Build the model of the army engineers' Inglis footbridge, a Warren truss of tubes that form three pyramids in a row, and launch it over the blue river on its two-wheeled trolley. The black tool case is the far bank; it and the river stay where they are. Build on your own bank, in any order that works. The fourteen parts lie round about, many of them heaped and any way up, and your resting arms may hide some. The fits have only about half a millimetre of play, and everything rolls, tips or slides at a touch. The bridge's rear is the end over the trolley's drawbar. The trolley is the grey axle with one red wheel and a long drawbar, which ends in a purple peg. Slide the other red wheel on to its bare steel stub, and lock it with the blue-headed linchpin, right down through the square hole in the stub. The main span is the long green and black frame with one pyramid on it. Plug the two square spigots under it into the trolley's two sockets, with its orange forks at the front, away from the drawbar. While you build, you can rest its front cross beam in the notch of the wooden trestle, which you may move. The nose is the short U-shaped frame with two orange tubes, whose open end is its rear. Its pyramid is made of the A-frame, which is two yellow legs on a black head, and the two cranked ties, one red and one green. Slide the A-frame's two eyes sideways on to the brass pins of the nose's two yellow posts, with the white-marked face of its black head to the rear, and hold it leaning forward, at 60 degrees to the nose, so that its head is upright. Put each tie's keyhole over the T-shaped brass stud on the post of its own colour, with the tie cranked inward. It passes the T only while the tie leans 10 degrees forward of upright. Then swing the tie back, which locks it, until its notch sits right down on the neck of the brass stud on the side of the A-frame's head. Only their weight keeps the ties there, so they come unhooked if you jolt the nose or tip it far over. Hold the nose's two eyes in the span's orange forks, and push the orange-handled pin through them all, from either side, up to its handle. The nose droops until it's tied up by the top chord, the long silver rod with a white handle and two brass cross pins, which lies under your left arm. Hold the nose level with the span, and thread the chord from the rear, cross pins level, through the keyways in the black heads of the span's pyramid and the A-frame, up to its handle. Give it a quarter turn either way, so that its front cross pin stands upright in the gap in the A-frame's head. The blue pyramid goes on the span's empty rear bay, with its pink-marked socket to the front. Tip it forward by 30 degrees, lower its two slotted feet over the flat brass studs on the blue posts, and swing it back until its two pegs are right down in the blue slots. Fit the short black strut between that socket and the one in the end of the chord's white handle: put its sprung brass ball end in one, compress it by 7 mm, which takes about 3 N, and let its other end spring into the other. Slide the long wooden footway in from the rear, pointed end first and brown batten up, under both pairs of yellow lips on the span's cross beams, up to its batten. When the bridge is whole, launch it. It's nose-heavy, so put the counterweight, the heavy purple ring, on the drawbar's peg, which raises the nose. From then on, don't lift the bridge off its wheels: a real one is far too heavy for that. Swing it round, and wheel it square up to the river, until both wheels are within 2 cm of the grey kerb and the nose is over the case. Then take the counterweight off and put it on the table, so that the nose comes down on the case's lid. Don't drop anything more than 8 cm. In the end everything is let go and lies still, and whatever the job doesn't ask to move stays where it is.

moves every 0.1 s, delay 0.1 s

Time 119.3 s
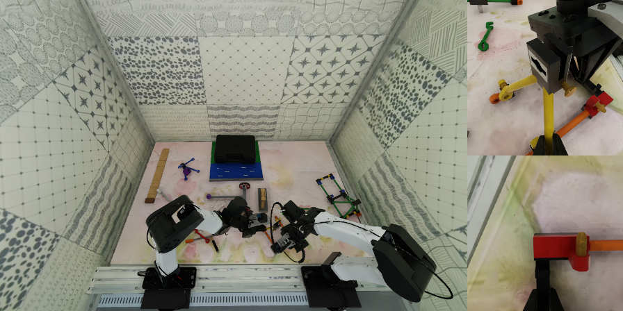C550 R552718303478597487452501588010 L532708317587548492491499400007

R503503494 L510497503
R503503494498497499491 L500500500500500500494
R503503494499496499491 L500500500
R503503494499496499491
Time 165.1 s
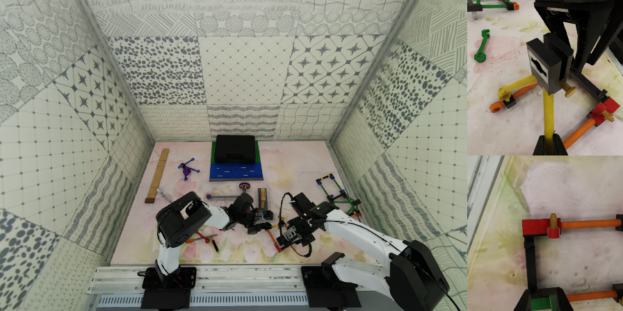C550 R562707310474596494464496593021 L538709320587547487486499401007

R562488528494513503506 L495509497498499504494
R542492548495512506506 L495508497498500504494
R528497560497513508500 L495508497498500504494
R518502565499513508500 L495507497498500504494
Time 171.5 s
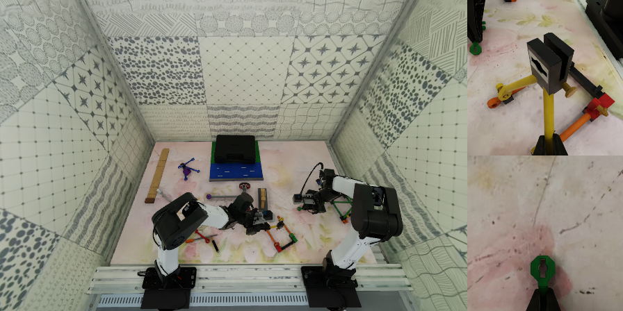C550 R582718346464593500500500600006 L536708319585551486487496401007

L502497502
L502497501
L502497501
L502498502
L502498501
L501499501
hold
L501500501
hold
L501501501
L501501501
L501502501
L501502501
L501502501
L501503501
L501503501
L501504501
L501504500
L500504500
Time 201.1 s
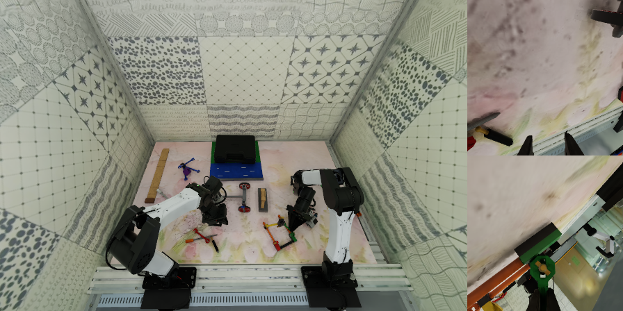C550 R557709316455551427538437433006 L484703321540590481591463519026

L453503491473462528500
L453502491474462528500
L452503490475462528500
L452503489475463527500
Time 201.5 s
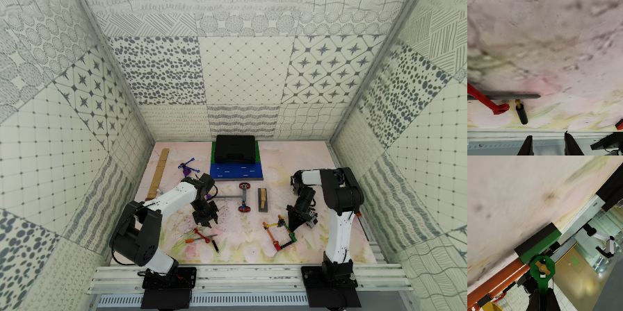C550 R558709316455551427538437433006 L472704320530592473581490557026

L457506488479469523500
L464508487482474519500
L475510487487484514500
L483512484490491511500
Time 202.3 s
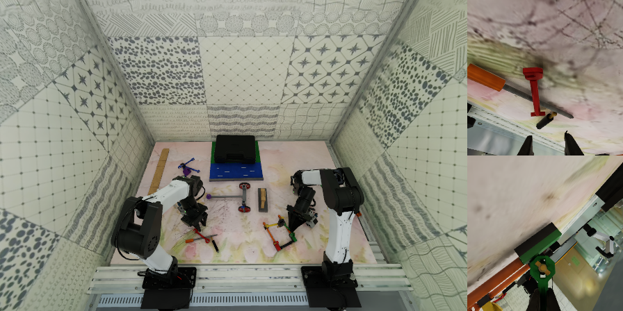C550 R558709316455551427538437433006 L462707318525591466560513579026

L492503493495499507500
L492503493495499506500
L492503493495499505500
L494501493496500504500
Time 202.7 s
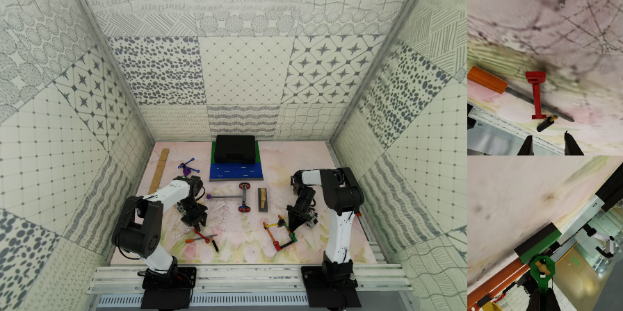C550 R558709316455551427538437433006 L461708318523591465559516579026

L496499494497500503500
L498499495
L499499497
hold
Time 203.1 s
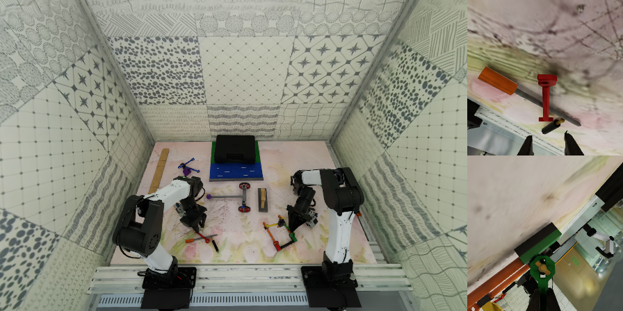C550 R558709316455551427538437433006 L459708316520590463558520579026

hold
hold
hold
L503507497499500497490
L505513494498500496490
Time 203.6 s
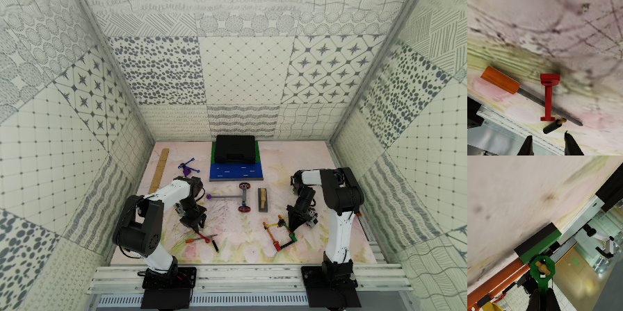C550 R558709316455551427538437433006 L459708316520590462558520579022

L506514495498500496495
L508514499500500495500
L509512503503500495500
L509512502503500495500
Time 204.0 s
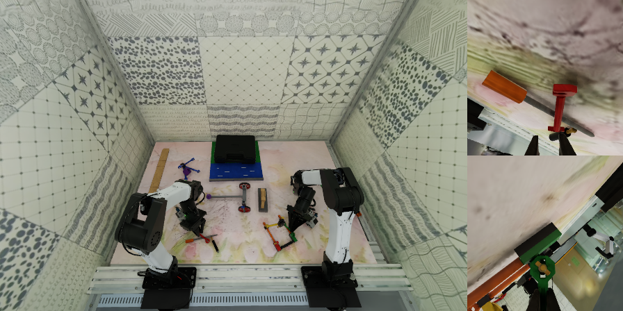C550 R558709316455551427538437433006 L459712313521588458558524578017

L508509503503501495500
L508509504503501496500
L508509504503501496500
L508510502503501497500
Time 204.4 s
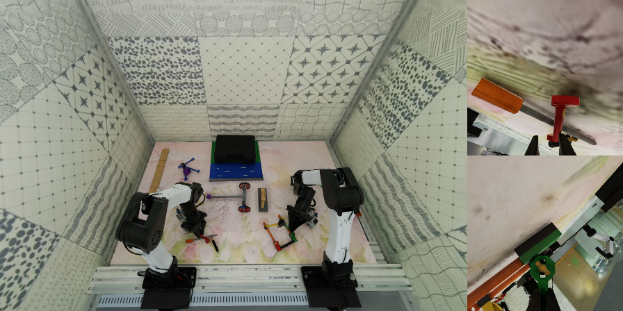C550 R558709316455551427538437433006 L460715312522588458558523578017

L508510502502500497500
L506508502502500497500
L505506503502500497500
L506503505503500497500
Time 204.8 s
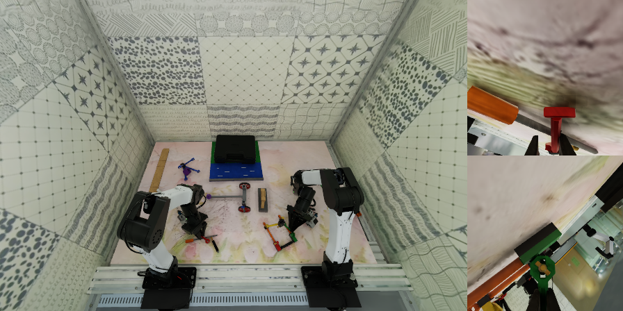C550 R558709316455551427538437433006 L460717311522588458559523578017

L506502505503500497500
L506502505502500497500
L505501504502500497500
L505501504
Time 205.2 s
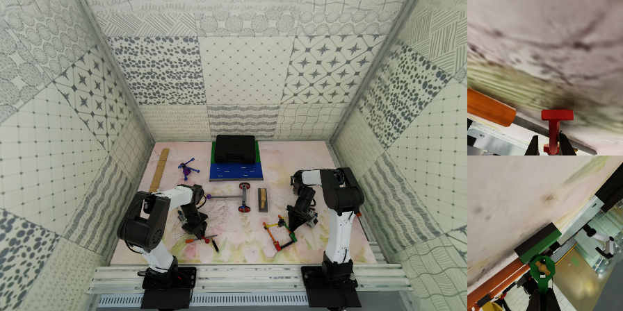C550 R558709316455551427538437433006 L461717311523588459559522578017

L504501503
L503501503
L501501503
L500501503
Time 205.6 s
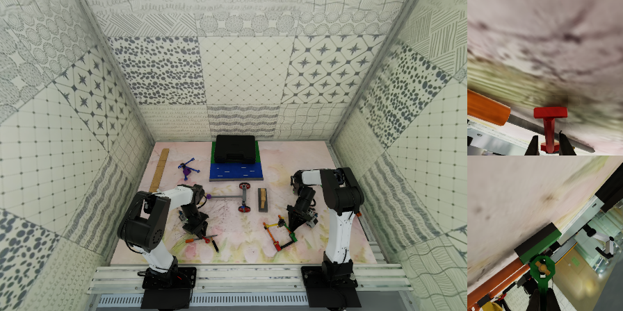C550 R558709316455551427538437433006 L462717312524588459559520578017

L500501503
L500501502
L500501502
L500501502
L500501502
L500501502
L500501502
L500501502501500500483
L500501502501500500483
L500502504502500500495
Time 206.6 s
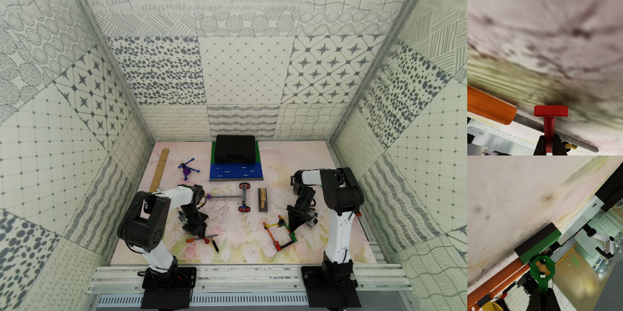C550 R558709316455551427538437433006 L462717311524587458559521578006

L500502504502500500495
L500502504502500500495
L500502504
L500502504
L500502504
L500502504
L500502504
L500502504
L500502504
L500502504
L502492505
L504482507503500499495
L516475504510508499495
L527469499515516499495
L537472489519524499495
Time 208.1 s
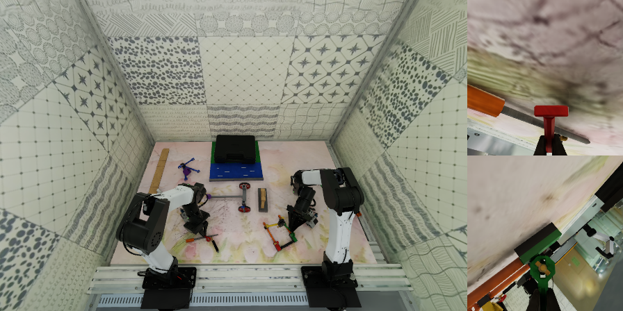C550 R558709316455551427538437433006 L467713313523591465567512574006

L539479487520527499495
L538486489522529499495
L536489493525529499495
L534490497527530499495
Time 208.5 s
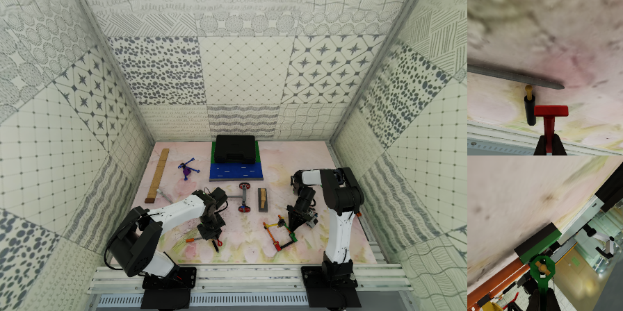C550 R558709316455551427538437433006 L482709307517596479588494546006

L533490500529531498495
L531490501530532498495
L531490503531533497495
L531489504532533497495
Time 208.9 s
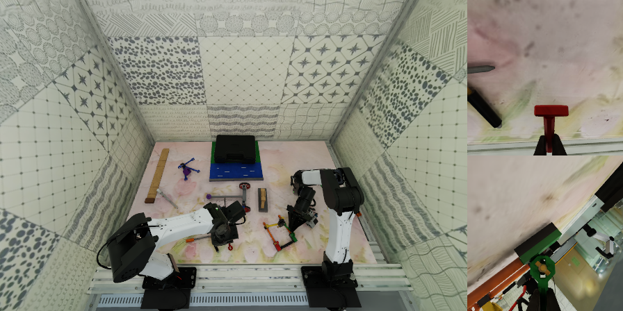C550 R558709316455551427538437433006 L494708304518598500598482509006

L531489504532534497495
L533488505533534496495
L535488505533535496495
L537487505534535496495
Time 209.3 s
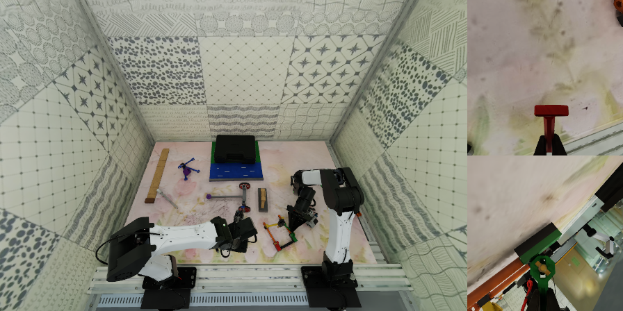C550 R558709316455551427538437433006 L505706302527594519593480468006

L540486505534536495495
L544487505534536495495
L546488504534536495495
L552487503534536495495
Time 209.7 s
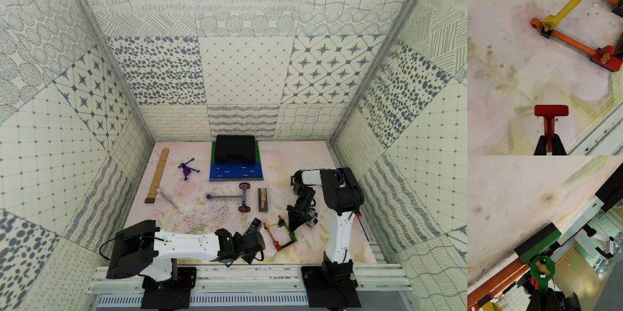C550 R558709316455551427538437433006 L517705300542585532572491431006

L557486502534536494495
L551488506528528495495
L544489510522519495495
L534487512514511495495
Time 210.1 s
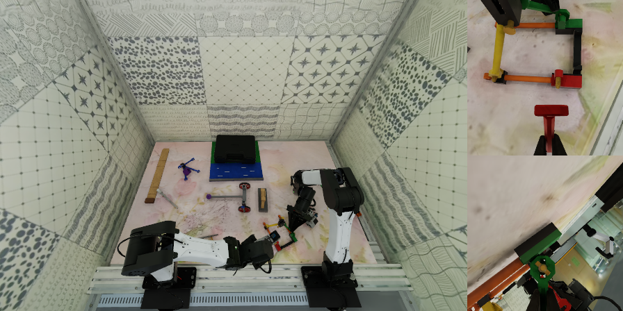C550 R558709316455551427538437433006 L530707300554576537547509412006

L529485511509505494495
L522483509506502494495
L516484507504501495495
L511486507503500496495
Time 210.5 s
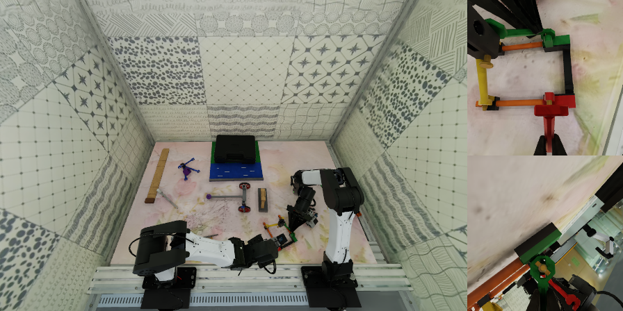C550 R558709316456551427538437433006 L535707301557573537542513410006

L509487507503499496495
L509487506503499496495
L508488506502499496495
L507489506502499497495
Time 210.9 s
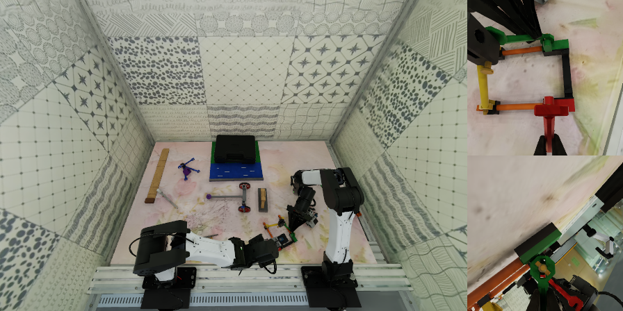C550 R558709316456551427538437433006 L536706301559572538542513410006

L505492505
L502496503
hold
hold
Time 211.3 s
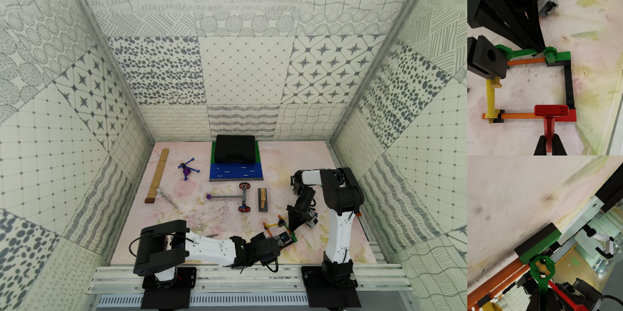C550 R558709316456551427538437433006 L537704302560570539543514411006

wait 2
L500503500
L501506499499502500495
L501508499
L503510499499503501495
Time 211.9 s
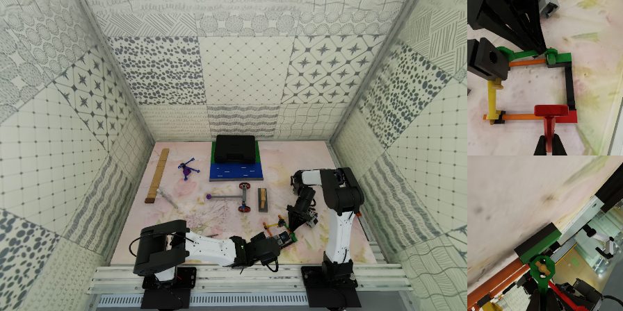C550 R558709316456551427538437433006 L538703303560569540543514411006

L504512498498504502495
L504512497498504502495
L504508497498503501495
L505503496498503499495
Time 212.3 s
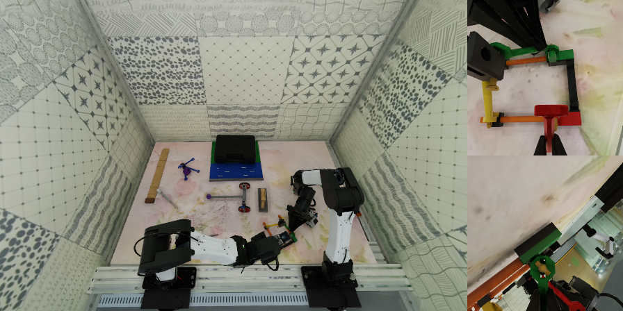C550 R558709316456551427538437433006 L538707303559571539541515410006

L504501496498502499495
L504501497498502499495
L503501497
L503501497
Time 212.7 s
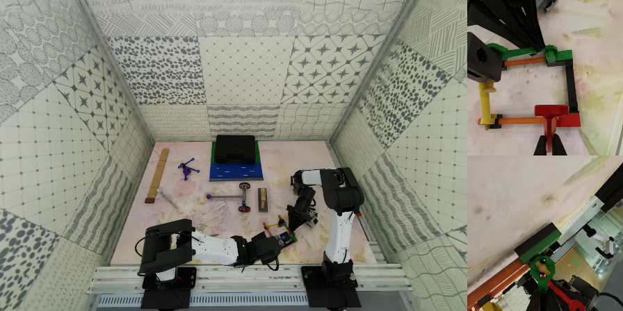C550 R558709316456551427538437433006 L539706303560570538541514410006

L502501497
L501502498
L500501499
L500501499
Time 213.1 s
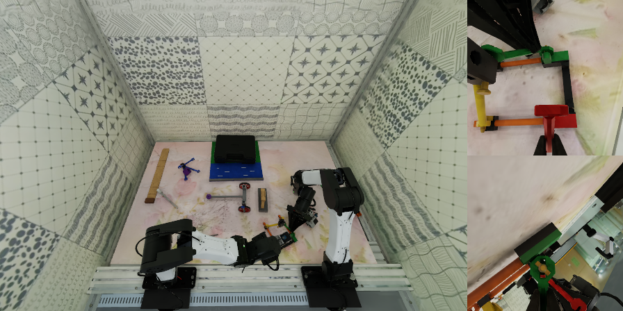C550 R558709316456551427538437433006 L539707303561570537540513409006

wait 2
L503500501
L505501503501501500495
L505500502
L502500502
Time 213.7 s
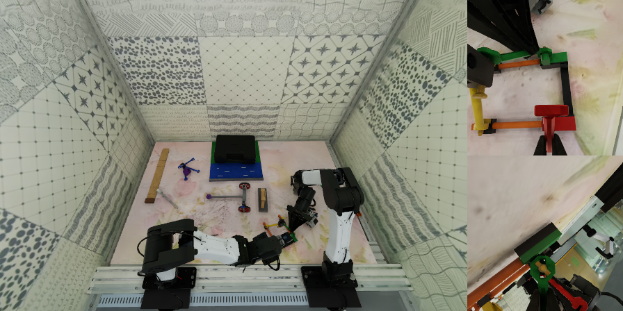C550 R558709316456551427538437433006 L540707303561570536539513409006

hold
hold
L502499501
L503499502501500499495
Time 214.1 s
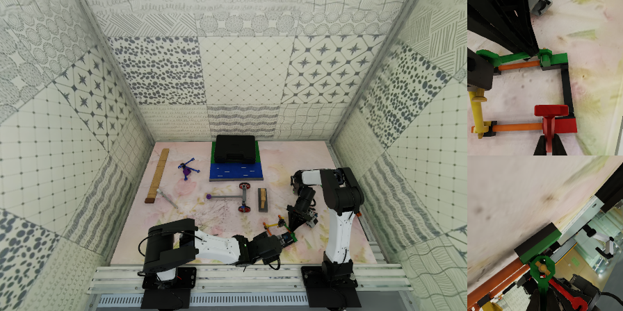C550 R558709316456551427538437433006 L540707303561570536539514409006

L505498502
L505498502
L506498503
L507498504
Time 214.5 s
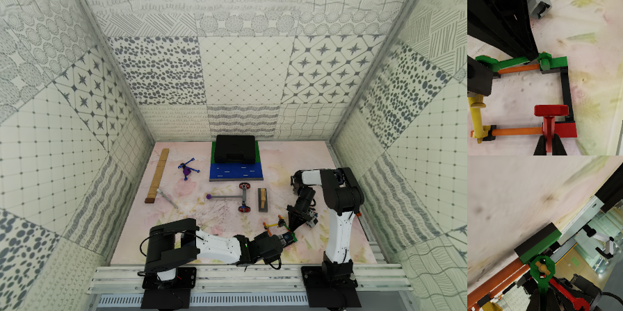C550 R558709316456551427538437433006 L542707304562570536538514409006

L508498504
L508498505
L506498504
L504498502
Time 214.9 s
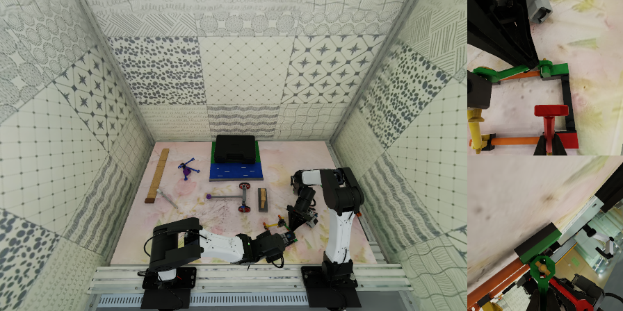C550 R558709316456551427538437433006 L544707305562570536538514409006

L503498502
L502498502
L502498502
L502498502
L502498502
L502498502
L502498502
L502498502
L502498502
L502498501
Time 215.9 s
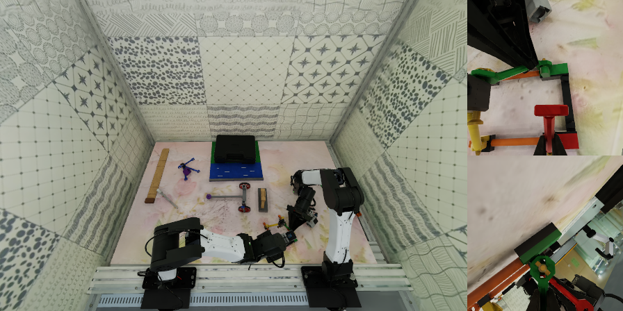C550 R558709316456552427538437432006 L544707305561570536538514409006

L502497501
L502498501
L501498501
L501498501
L501498501
L501498501
L501497501
L501498501
L501498501
L501498501
L501498501
L501498501
L501498501
L501498501
L500499499500498500495
L498501497500497501495
L500498498500498500495
L502497498500499499495
L504495498
L504495498
L504495498
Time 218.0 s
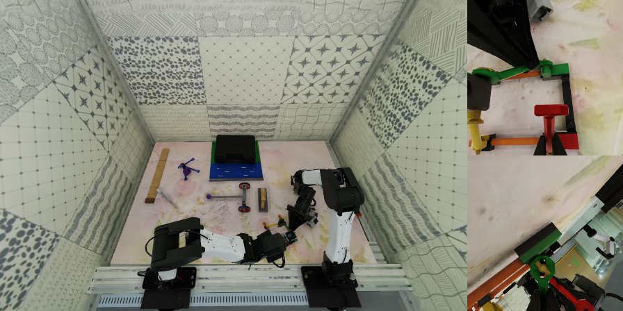C550 R558709316455552427538437432006 L544707305561570537539514409006

L504496498
L504496498
L503496498
L503496498
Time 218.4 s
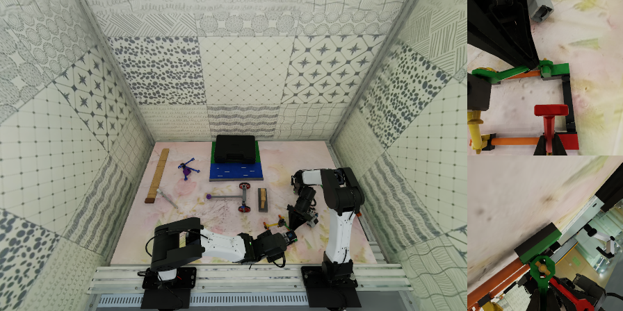C550 R558709316455551427537437432006 L544707305560571537539514409006

L503496499
L503496499
L503496499
L502497499
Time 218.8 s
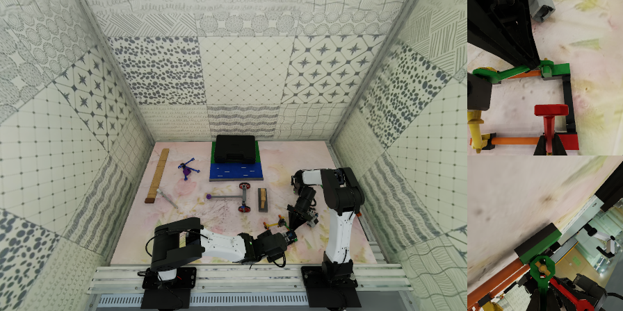C550 R558709316455551427537436432006 L544707305560571537540514409006

L502497499
L502497499
L502497499
L502497500
L502498500
L502498499
L502498500
L502498500
L502498499
L502498500
L502493503495500495495
L501489506490499491495
L501489505486499489495
L500489505484499488495
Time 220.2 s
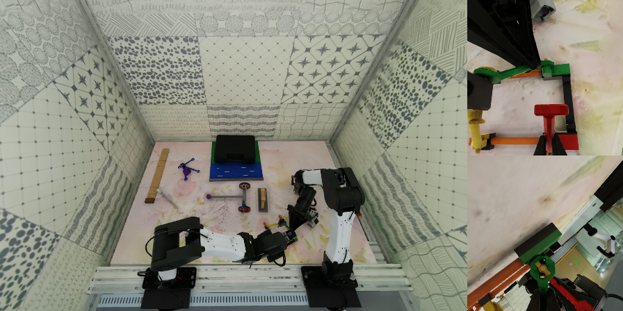C550 R558709316455551427537436432006 L545707305562571533541507409006

R498501499 L499490505484500488495
R498501499 L499490505484500487495
R498501499 L499490505484500487495
R498501499 L499490505484500488495
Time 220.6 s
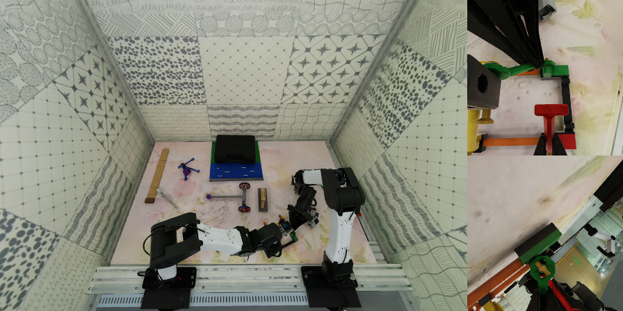C550 R558709316455551427537436432006 L544707306567571522541489410006

R498501499 L498493505485500489495
R498501499 L498495505485500490495
R498501499 L498496504488499491495
R498501499 L498497504489500491495
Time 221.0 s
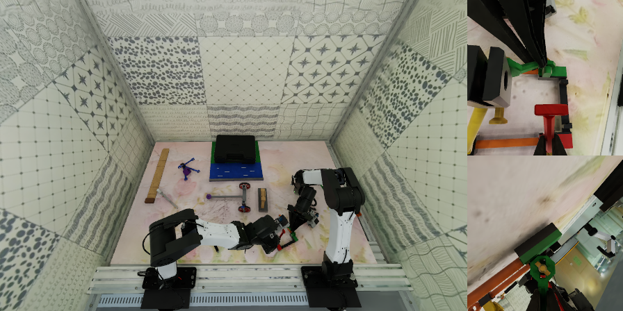C550 R558709316455551427536436432006 L544707307571569512540473413006

R499501499 L498500505489501491495
R499502500 L498500504491501493495
R499502500 L499500503494500495495
R499502500 L499500503497500496495
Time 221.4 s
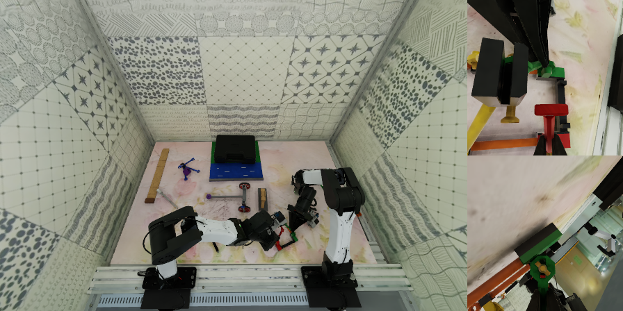C550 R558708316455551427536435433006 L543707308575566505538464415006

R499502499 L499500503499499497495
R499502500501498502495 L499500503499499497495
R499502500501498502495 L499500504500499497495
R499502500501498502495 L499500503500499497495
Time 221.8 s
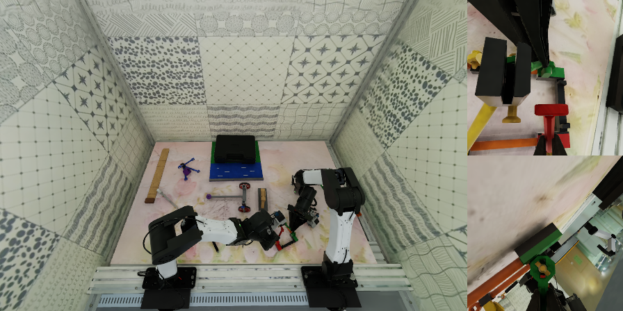C550 R558708316455551427536435433006 L543706308575566505538463416006

R498503500501498502495 L499501503
R498503499501497502495 L499501504
R498503499501497502495 L498502504497500496495
R498503499501498502495 L498503504495499496495
R498503499501498502495 L497503505493499495495
R498503499501498502495 L497503505492499494495
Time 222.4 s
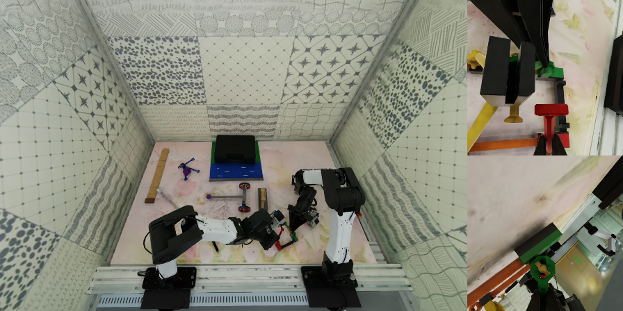C550 R559708316455551427536435433006 L543707308576565503538459417006

R498503499501498502495 L497503505492500494495
R498503499501498502495 L498503504491500494495
R498503499501498502495 L498503504492499495495
R498503499501498502495 L498503504492499494495
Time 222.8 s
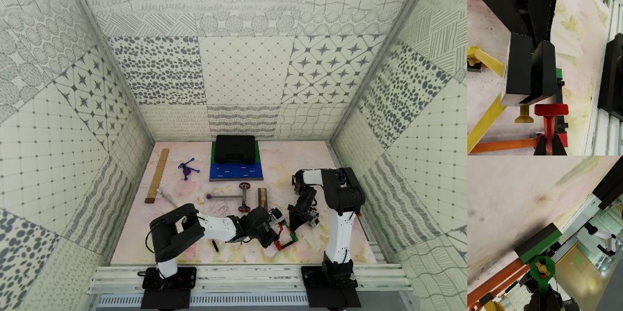C550 R559708316455551427536435433006 L543707308578562497536451421006

R498503499501498502495 L497503504492499494495
R498503499501498502495 L497503505492499494495
R498503499501498502495 L497503504492499495495
R498503499501498502495 L497503504492499495495
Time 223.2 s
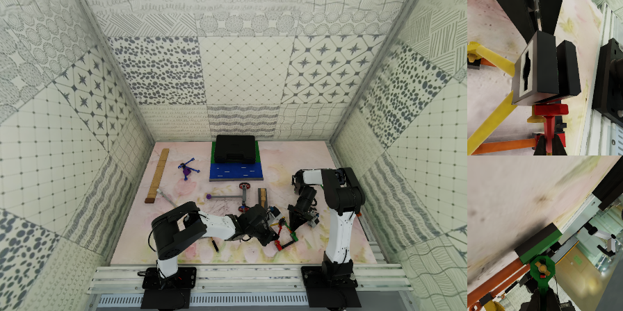C550 R559708316455551427536435433006 L543707309581559492534443425006

R498503499501498502495 L497503504492499495495
R498503499 L497503505491499494495
R498503499 L497503505493499495495
R497503499501498502495 L497502504496499497495
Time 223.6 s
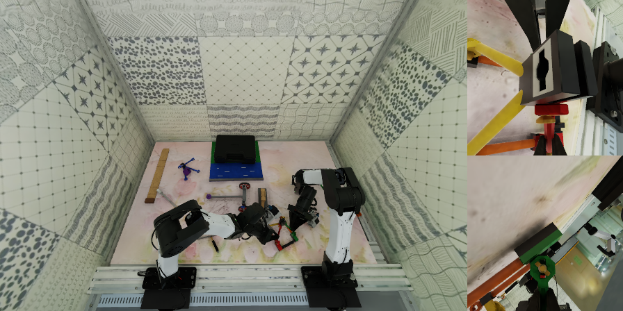C550 R559708316455551427536435433006 L543707309583555488531436430006

R497503499501498502495 L497502504498498498495
R497503499501498502495 L497502504
R497503499 L497503504
R497503499501498502495 L497503504
R497503499501498502495 L497502504
R497503499501498502495 L497503504
R499503501 L497503504
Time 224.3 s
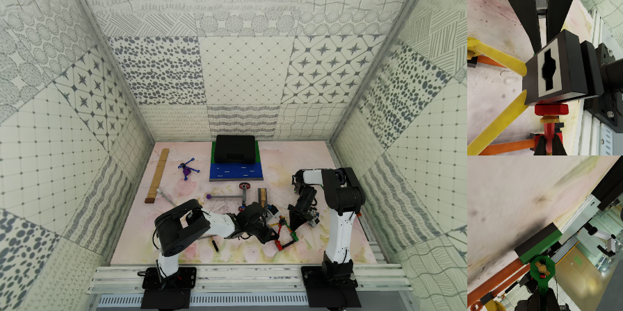C550 R559708316455551427536435433006 L543707309583554487531435430006

R502503502 L497503504
R502503502 L497503504
R501504502501499502524 L496503504
R501504501501498503524 L495504503
R500504501501498503518 L494505502
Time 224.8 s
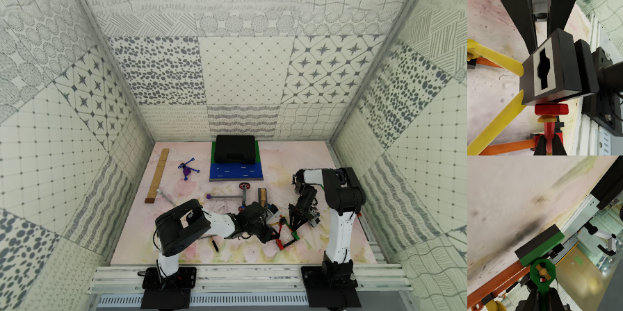C550 R559708317455551427535435433028 L546704312587548491529436429006

R501504501502497503500 L489516494496501506495
R501505500502497502500 L488518490495502507495
R502505500502497502500 L488518490495502507495
R502504501502497502500 L489517490495502507495
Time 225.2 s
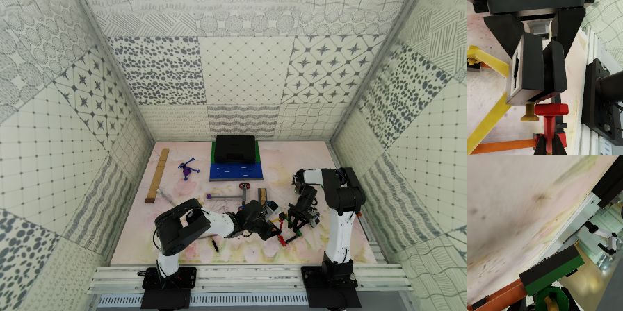C550 R559708317454551427535435433029 L545704313587548492529436429006

R502503500502498501500 L491514491496502506495
L493512493496502506495
L494510494497502505495
L496507496498501504495
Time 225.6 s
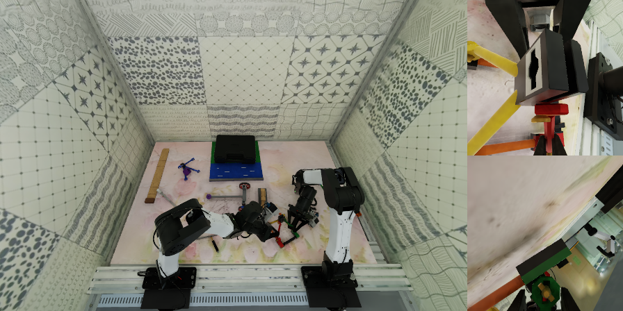C550 R559709317455551427537437432029 L543707311585551490531435431006

L498504498
hold
hold
hold
